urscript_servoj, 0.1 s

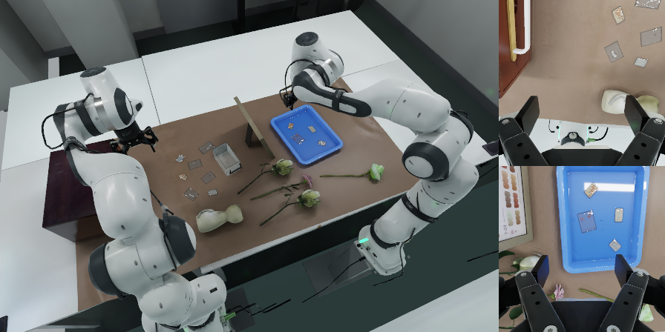R joints 15 2 6 -97 -10 103 17, 564 -231 306, 10 -14 -99, 11 -98 15, 73. L joints -1 0 -2 -93 -1 85 -5, 517 429 326, -16 -2 -99, 12 -99 0, 88. Camera -121 250 1150, 48 -18 -86, -35 -94 0
servoj([0.2641, 0.0412, 0.0996, -1.6961, -0.1773, 1.7919, 0.2986]) # right
rq_move(41) # right
servoj([-0.0110, -0.0065, -0.0297, -1.6310, -0.0156, 1.4821, -0.0846]) # left
rq_move(0) # left

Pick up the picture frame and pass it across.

servoj([0.3502, 0.1321, 0.1628, -1.6567, -0.3306, 1.8729, 0.4933]) # right
rq_move(63) # right
